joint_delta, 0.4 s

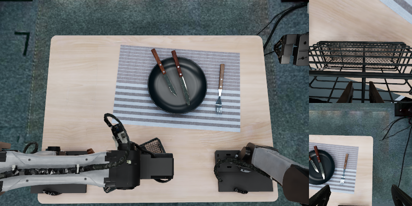R joints -12 77 97 -83 -7 -12, 276 -348 309, 47 2 -88, 3 -100 -1, 93. L joints -91 87 67 -70 0 -115, -3 56 119, -1 0 -100, 41 -91 0, 26. Camera 26 6 858, 20 -1 -98, 0 -100 1

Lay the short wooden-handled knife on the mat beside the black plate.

R567516479522518534451 L499500517481499499501
